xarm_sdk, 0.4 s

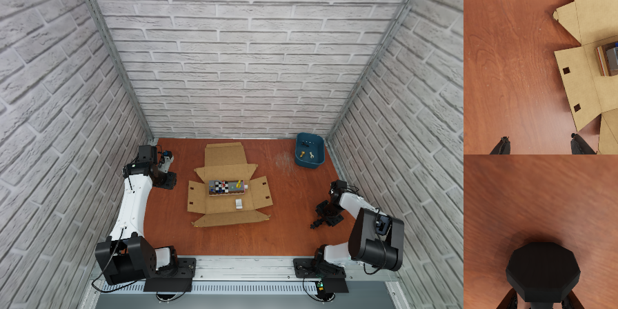R 201 -380 21, 3 -5 -100, -87 -49 -1, 40. L 294 327 202, 41 -7 -91, -18 -98 -1, 47. Camera -124 64 901, 63 -1 -78, 0 -100 1
right.set_servo_cartesian([201.3, -379.7, 21.0, -179.7, -3.5, -60.6])
right.set_gripper_position(358)
left.set_servo_cartesian([293.8, 326.9, 202.5, -179.6, -24.4, -10.3])
left.set_gripper_position(429)

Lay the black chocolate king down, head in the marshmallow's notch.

right.set_servo_cartesian([199.7, -380.9, 20.3, -180.0, -3.8, -60.8])
right.set_gripper_position(313)
left.set_servo_cartesian([293.7, 326.7, 202.7, -179.6, -24.5, -10.3])
left.set_gripper_position(427)
